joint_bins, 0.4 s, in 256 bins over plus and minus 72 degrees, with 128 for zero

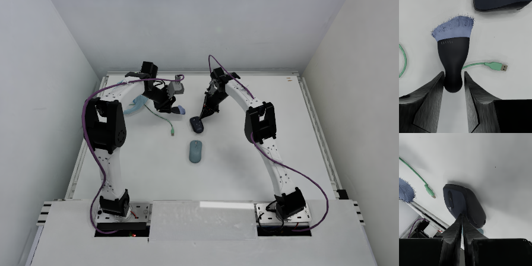R joints 21 159 146 -66 -37 34, 438 8 40, -10 61 -79, -17 -79 -59, 0. L joints -11 123 99 -47 32 58, 450 155 88, 16 -58 -80, -96 -27 0, 25. Camera -110 13 856, 49 0 -87, 0 -100 0

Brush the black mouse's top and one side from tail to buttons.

128 129 133 124 128 128 0 128 128 128 128 128 128 0
